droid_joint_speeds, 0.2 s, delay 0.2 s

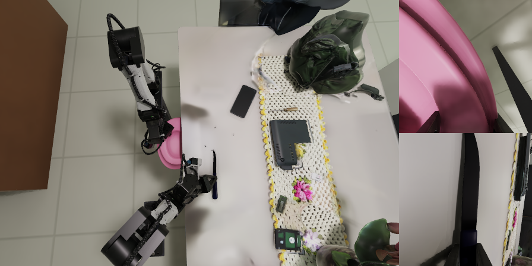R joints 46 92 11 44 20 -65, 258 -127 18, 77 30 -56, 58 3 81, 17. L joints -82 92 27 -21 -6 44, 43 111 -47, 11 -6 -99, -80 59 -12, 51. Camera 197 -149 897, 2 25 -97, 100 -6 0

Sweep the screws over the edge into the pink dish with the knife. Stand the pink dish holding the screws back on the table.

[0.46, -0.20, -0.11, -0.20, 0.24, 0.19, 1.00, 0.00, 0.00, 0.00, 0.00, 0.00, 0.00, 0.86]
